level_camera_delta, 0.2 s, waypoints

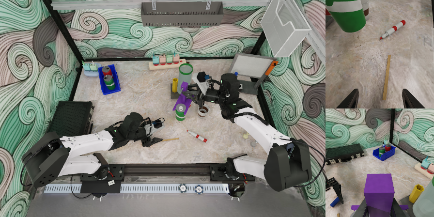R 92 625 457, -89 22 40, 42 2 91, 28. L -35 798 324, 76 60 23, 28 1 -96, 60. Camera 876, -2 86 51, 100 2 0

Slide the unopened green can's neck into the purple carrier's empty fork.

R532475525496516499472 L502511499494501523495
